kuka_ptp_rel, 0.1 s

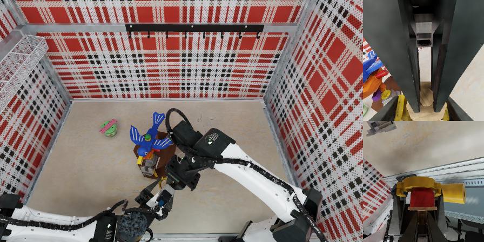R joints 49 82 86 -75 -28 81, 135 -30 245, -16 53 -84, -50 -77 -39, 11. L joints -89 72 32 25 -57 11, 147 -17 215, 85 -51 -14, -52 -76 -40, 55. Camera -124 -61 876, 64 -1 -77, -1 -100 1

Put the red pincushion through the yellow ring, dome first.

R: PTP_REL {A1 0.18, A2 0.01, A3 -0.42, A4 0.61, A5 0.04, A6 0.22}
R: GRIP(0.0)
L: PTP_REL {A1 0.00, A2 0.00, A3 0.00, A4 -0.07, A5 0.00, A6 0.00}
L: GRIP(14.1)
